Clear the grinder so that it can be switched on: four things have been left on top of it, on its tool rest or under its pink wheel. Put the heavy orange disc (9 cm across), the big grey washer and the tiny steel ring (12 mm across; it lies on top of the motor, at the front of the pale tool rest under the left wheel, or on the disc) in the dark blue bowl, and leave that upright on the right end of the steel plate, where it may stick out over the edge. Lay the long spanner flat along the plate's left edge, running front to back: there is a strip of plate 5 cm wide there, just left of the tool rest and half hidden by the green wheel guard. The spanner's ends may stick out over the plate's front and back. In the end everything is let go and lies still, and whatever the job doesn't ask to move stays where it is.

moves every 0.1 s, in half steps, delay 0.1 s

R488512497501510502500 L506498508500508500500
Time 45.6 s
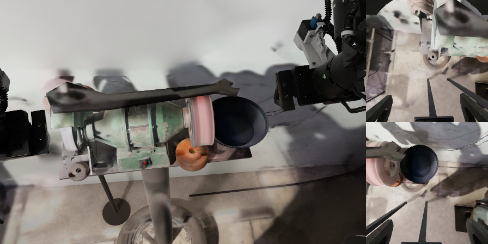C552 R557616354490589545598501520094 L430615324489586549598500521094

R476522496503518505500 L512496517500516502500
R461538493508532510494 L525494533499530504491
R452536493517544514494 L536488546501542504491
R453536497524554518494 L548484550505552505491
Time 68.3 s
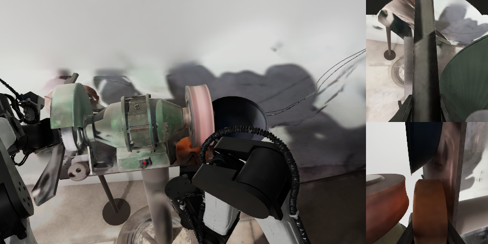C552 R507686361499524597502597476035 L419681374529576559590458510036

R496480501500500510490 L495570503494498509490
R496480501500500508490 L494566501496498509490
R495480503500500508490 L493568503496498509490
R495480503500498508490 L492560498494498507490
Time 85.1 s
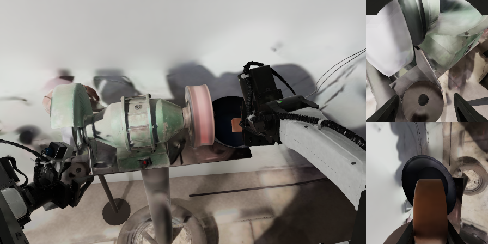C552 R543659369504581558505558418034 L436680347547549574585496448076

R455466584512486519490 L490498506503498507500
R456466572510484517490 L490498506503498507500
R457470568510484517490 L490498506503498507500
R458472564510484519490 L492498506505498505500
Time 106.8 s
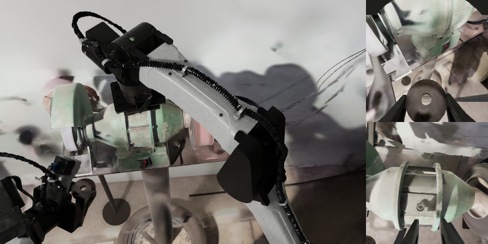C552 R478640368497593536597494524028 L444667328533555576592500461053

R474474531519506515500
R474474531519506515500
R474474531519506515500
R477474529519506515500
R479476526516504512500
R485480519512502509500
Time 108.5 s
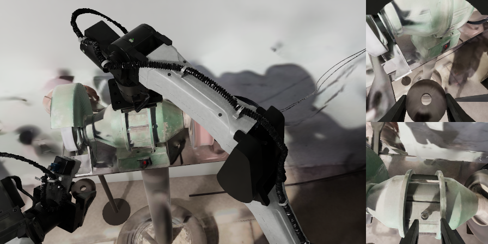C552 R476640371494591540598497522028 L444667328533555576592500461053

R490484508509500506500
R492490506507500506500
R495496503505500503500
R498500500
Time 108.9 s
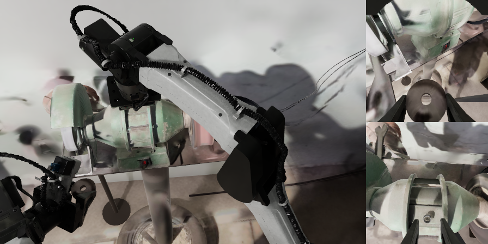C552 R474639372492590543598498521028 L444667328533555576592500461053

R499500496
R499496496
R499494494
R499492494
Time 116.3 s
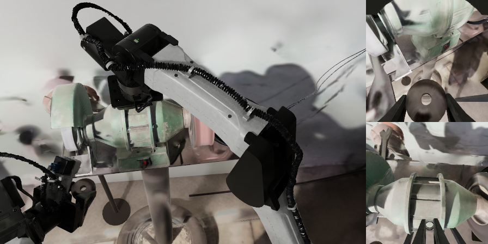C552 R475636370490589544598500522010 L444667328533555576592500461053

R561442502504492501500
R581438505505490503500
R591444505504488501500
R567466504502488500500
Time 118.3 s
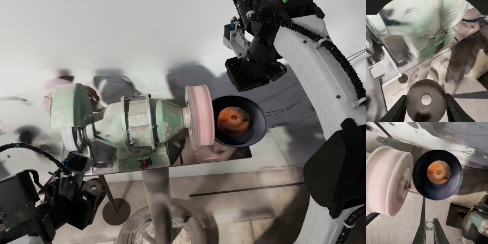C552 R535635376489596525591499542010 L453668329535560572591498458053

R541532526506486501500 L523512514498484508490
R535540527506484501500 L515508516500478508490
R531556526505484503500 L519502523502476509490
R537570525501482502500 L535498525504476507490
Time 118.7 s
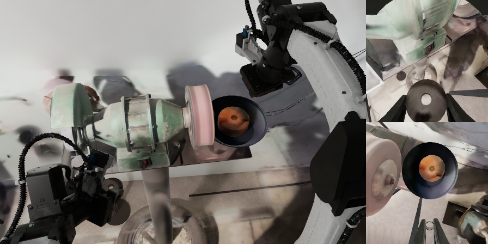C552 R543641378489597522589500545010 L460670330533564569591498458053

R533552526503488503500 L520496521507478506490
R520556529506486501500 L513494524509472504490
R510576529503486503500 L518492527509472504490
R510600525500486502500 L534490529511474505490
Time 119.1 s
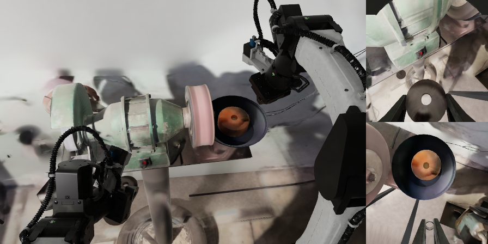C552 R548648379488597521587500549010 L468670332530565569592499461053

R506578526501490502500 L518492527512476503490
R503582530502490500500 L515488532514472501490
R497586530504492501500 L522480536516472500490
R496598526502492500500 L537478535516474500490
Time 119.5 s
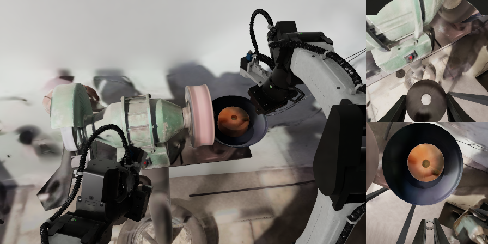C552 R549660380488598518585500553010 L477672332526567570594500465053

R495598521500492502500 L541474536517476498490
R495582521501494502500 L531464542521472497490
R495566519504496501500 L526458545524474495490
R496556518505496503500 L520458544524476495490
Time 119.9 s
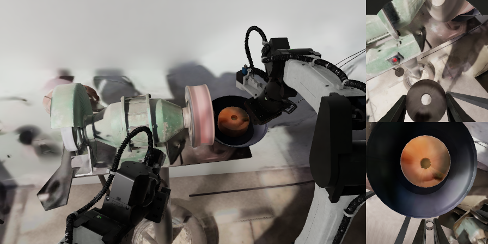C552 R549671381489598516584501554010 L485674332525568569594500466053

R497552514 L515460541524476495490
R499548512 L512462538521478497490
R496544509 L508462535521480497490
R496540507 L508462535521482497490
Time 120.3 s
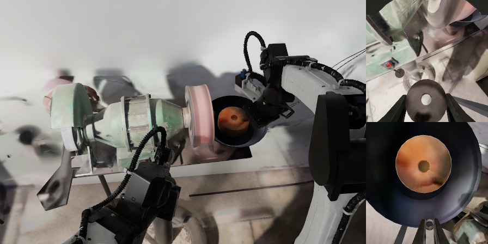C552 R549674382488598518584500555010 L490673333522566571595501470053

R497540505 L508464535519484496490
R497540503 L509464533519484496490
R498540501 L507464532519484496490
R498536501 L501464529519486496490
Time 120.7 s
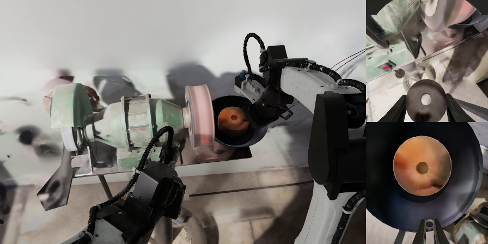C552 R549676383488598519584500555010 L492673334521566572596501471053

R498532501 L497466530519486496490
R496530501 L495466530519486496490
R496530501 L495466528517486496490
R496530499 L495468528517488496490
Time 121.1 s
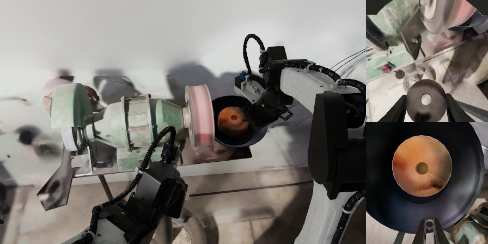C552 R549676383488598519584499555010 L493673335520565573596501472053

R498530500 L496468526517488496490
R498530500 L494468525517488498490
R496530499 L494470525517488498490
R496530499 L494470525517488498490
R496530499 L494470525517488498490
R498530500 L494470525517488498490
R498530500 L494470525517488498490
R498526500 L495472521515490497490
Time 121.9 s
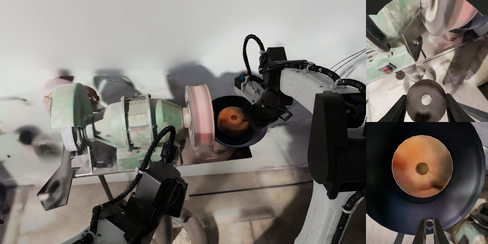C552 R549678383488598518583500555010 L493671336519563575596502474053

R496520501 L496478518511492498490
R496518501 L497486512507494497490
R498516500 L500490508
R498512500 L501492506
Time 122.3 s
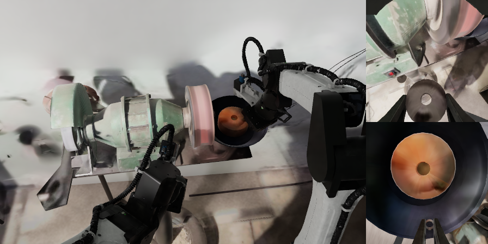C552 R549679383488598518583500555010 L492670337518560578597502476053

R498512500 L499494504
R498512500 L499494504
R498512500 L499494504
R498512500 L499494504
R498512500 L499494504
R499512498 L499494504
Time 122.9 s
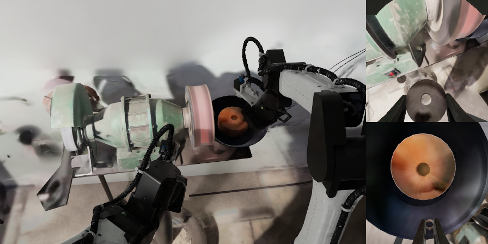C552 R549679383487597518583500556010 L492670338517560578597502477053

R499510498 L499496504
R500506498 L501496502
L501496502
hold
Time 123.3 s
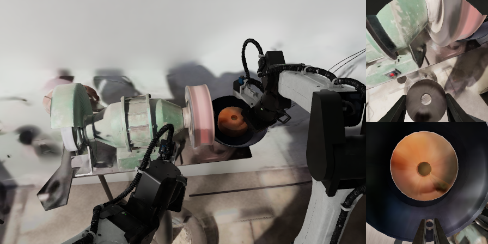C552 R548680383487598518583501556010 L492669338517559579597502478053

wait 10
R500508502499496498500
R497516503499494498500
R497526505499490498500
R494530509500488498500
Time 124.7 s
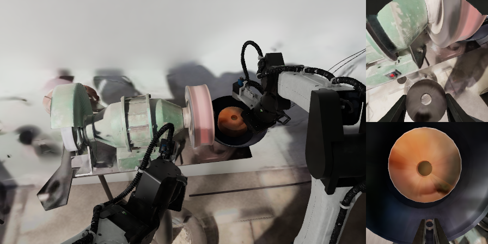C552 R548682383487598516582501557010 L492669338517559579597502478053

R494530509500486498500
R492530508500486498500
R492524506500486500500
R490518506502488500500
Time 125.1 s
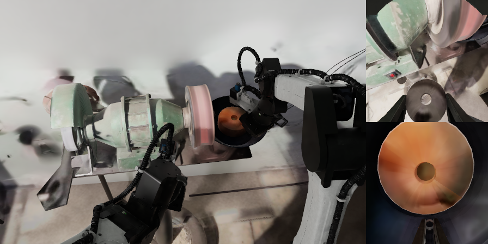C552 R548688384487598514578501562010 L492669338517559579597502478053

R491512504502490500500
R493508503502492500500
R493504503
R494502501
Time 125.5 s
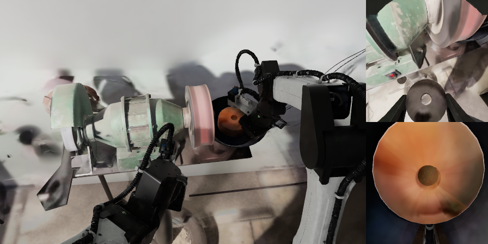C552 R548690384486598514576501565010 L492669338517559579597502478053

R494502501500498500511
R494500499500498500511
R494500499500498500508
R494500499
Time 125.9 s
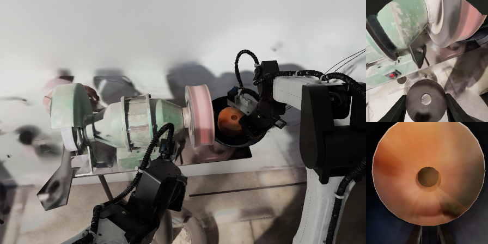C552 R548690384486598515576501565020 L492669338517559579597502478053

R496500499
R496500499
R496500499
R494500499
R497486495
R501470494500502500500
R512446493502506500500
R520422492503510503500
R535400492507518504500 L518500504498498501490
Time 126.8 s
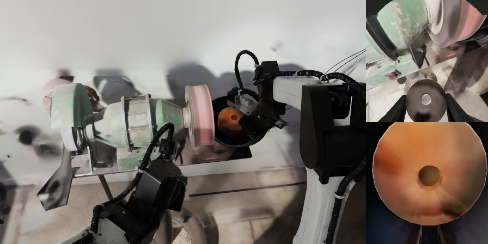C552 R548690384486598514576501566021 L492669338517559579597502478053

R548380495513526505500 L535498506496498501490
R554380496517532506500 L561498510494494501490
R556390497519536507500 L568502508491490502490
R547410495517532508500 L554510505489488504490
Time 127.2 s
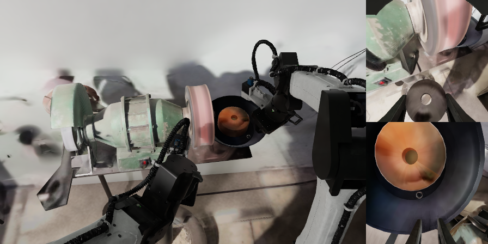C552 R556679382486597519582500557021 L502666341519558579597500477053

R548426489515534508500 L549516501488486505490
R551436483512538509500 L547520503488482507490
R548444481511536507500 L543522502489484510490
R552444480513538507500 L545524502489484510490
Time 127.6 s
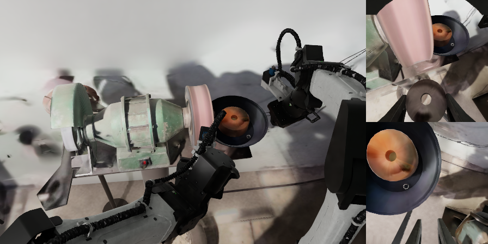C552 R566670381488595528591499542021 L518665343517559579598498480053

R556444480517538506500 L541526508489482512490
R554446482517536506500 L537526509491484512490
R559444487521536505500 L537528517489484514490
R560442492524538504500 L532532522489482514490
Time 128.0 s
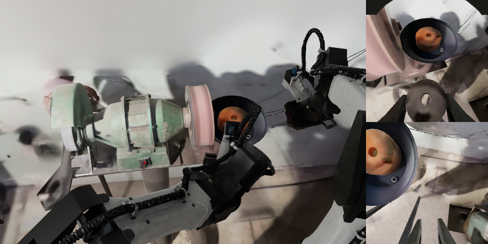C552 R574667377490594532596500528021 L528665346514560579599497485053

R553446492522534501500 L525532524489482514490
R558444491524536502500 L519540533488484516490
R564444489527538500500 L513546542486486517490
R558448489525536500500 L505544540488488518490
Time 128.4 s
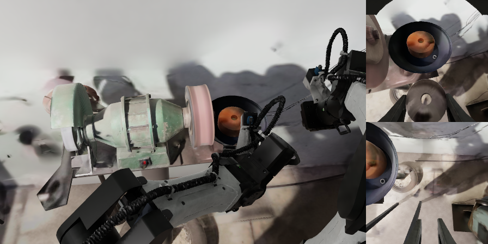C552 R583664374495592539599500513021 L538666353510561579599496491053

R561446486525538498500 L492546543488490518490
R561446486525538498500 L474546549488490518490
R557450485525536498500 L470544550488490516490
R552452490523530497500 L467544544488492516490
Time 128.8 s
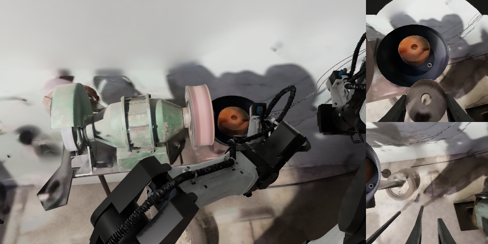C552 R593661369502589546600501494021 L543669364506562579600496496053

R538454495522524495500 L468542531486496517490
R531456497520520494500 L472540524486500515490
R525458498517518496500 L473540518486502515490
R525458500517516496500 L472540512486502515490
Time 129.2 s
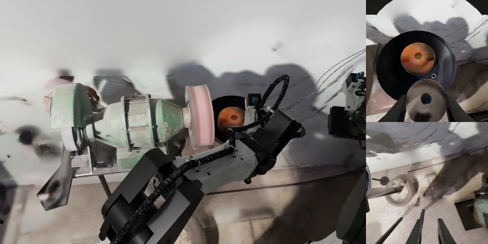C552 R597660367506587548599501487021 L542670369503562579600496499053

R520460503515514495500 L476540505486504515490
R516462504515512495500 L477540503486504515490
R511462505514510495500 L476538505486506515490
R511462505514508495500 L475538509486504515490
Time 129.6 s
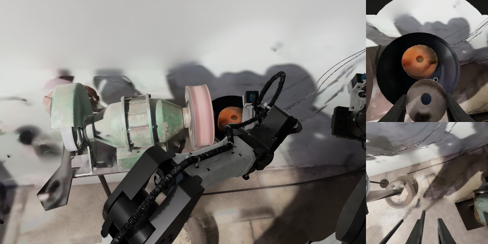C552 R599659367507587549599501483021 L541671372503562578600496499053

R511462505514508493500 L475538510486504515490
R511462505514508493500 L476538505486504515490
R509462504514508495500 L479538495486504515490
R509462504514508495500 L480538491486506515490
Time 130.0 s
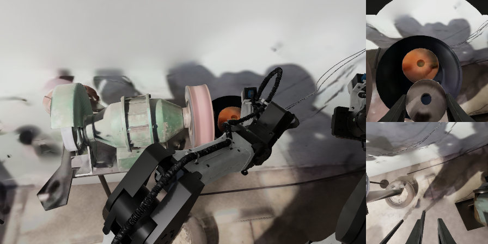C552 R599659367507587549599501483021 L541671375502562578600496500053

R509462504514508495500 L480536489486506515490
R509464504514508495500 L480536489486504515490
R509462504514508495500 L480536491486504515490
R511464505514508495500 L480536491486504515490
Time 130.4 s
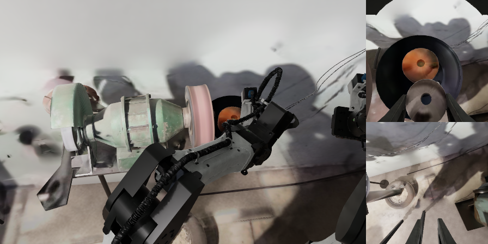C552 R599659367507587549599501483021 L541671375502562578600497499053

R509464504512508495500 L480536491487504513490
R511462507514508495500 L478538489487504513490
R509462506514508495500 L478538489487504513490
R509462506514508495500 L478538489487504513490
R509462506514508495500 L478538489486504515490
R509462506512508495500 L478538491486504515490
R509462506514508495500 L480536491487504513490
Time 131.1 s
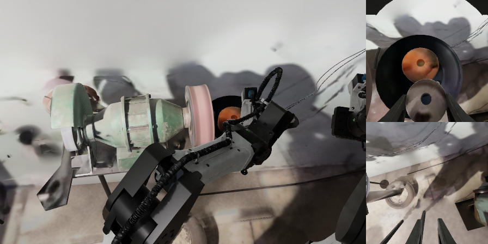C552 R599659367507587550598502483021 L541672374503563578600497499053

R509466506512506495500 L481532491489502512490
R509472506510506494500 L481530491489502512490
R509476504510504494500 L483530492489502510490
R509476504508504494500 L483528492489502510490
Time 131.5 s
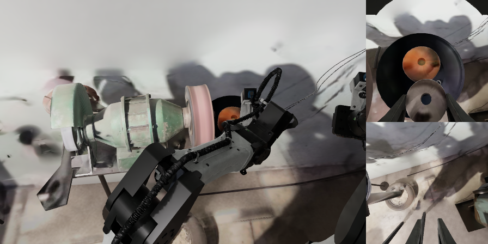C552 R599658367508586551598501482021 L540672374502564577600498499053

R509476504507504496500 L483528492489502510490
R509476504507504496500 L483528492489502510490
R507476504507504496500 L483528492491502510490
R507476504507504496500 L483528492491502510490
R507476504507504496500 L483528492491502510490
R507476504507504496500 L483528492491502510490
R507476504507504496500 L483528492491502510490
R507478504507504496500 L483528492491502510490
R507482504505504495500 L485526492492500508490
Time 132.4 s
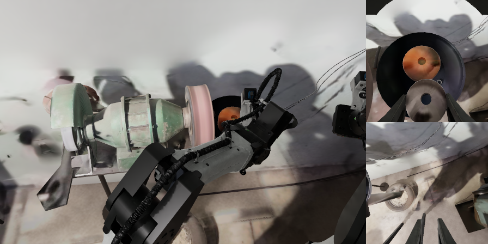C552 R599656367509585552598501482021 L540673374502564577600499498053

R507488504505504497500 L489522493492500506490
R508494502 L491516494495500505490
R508494502 L495512495
R508494502 L495508497
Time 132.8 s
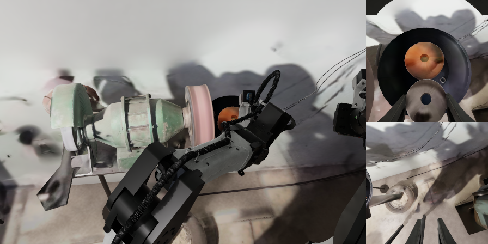C552 R599655367510584554598501481021 L539675374500566575600502498053

R506496501 L495508497
R506496501 L495508497
R506496501 L495508497
R506496501 L495508497
R506496501 L495508497
R506496501 L497508497
R504496499 L497506495
R504498499 L497506495
L499506498
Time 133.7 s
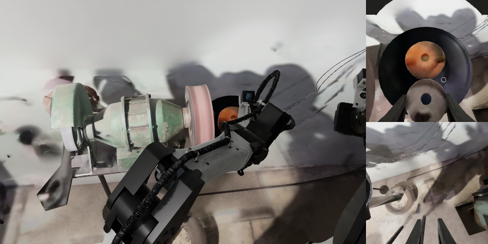C552 R600655367510583554598501480021 L538675374500566575600502498053

L499506498
L499506498
L499506498
L497512503
L496520507
L497528514
L498526516
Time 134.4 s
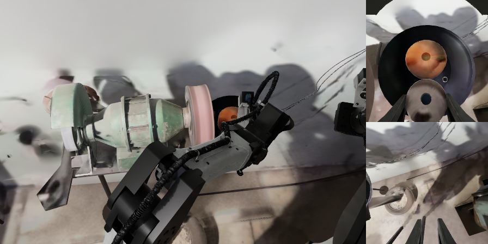C552 R600655367510583554598501480021 L538677374499567574600503498053

L503514515
L506504516505502495490
L510498517506502493490
L512498519506502493490
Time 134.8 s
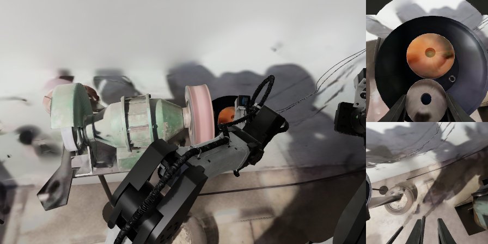C552 R600655367511583554598501480021 L536682375498569572600506498053

L510502519506500493490
L512502519508500494490
L514494520508500492490
L516488520508500492490
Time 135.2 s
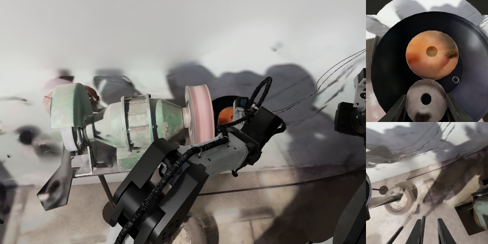C552 R600655367511583554598501480021 L535684376497570572600506498053

L514486518508500492490
L514486518508500492490
L514486518508500492490
L514486518508500492490
L514486518508500492490
L514486518508500492490
L514486518508500492490
L513486515508500492490
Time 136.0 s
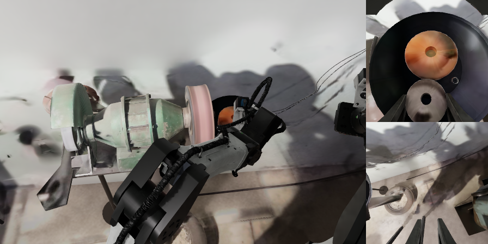C552 R600655367511583554598501480021 L536685376498569572600506497053

L509486513506500493490
L508486510506500493490
L506486510505498495490
L506486510505498495490
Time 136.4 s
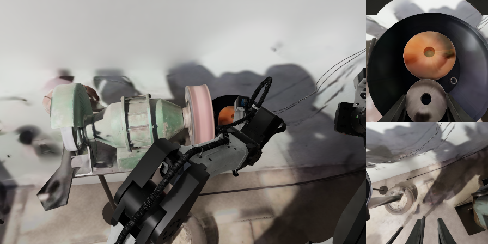C552 R600655367511583554598501480021 L536684377499569573600505497053

L506486510505498495490
L506486510505498495490
L506486510505498495490
L506486510505498495490
L504486509505498495490
L503488507503498495490
L503488507
L501488504
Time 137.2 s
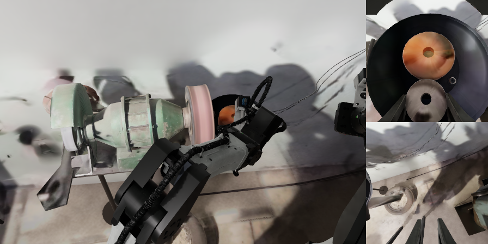C552 R600655367511583554598501480021 L537684377499568573600504497053

L501488504
L501488506
L501488504
L501488504
L501488504
L501488504
L501488504
L501488506503500497514
L501488504503500497511
L501488504503500497510
L494504490
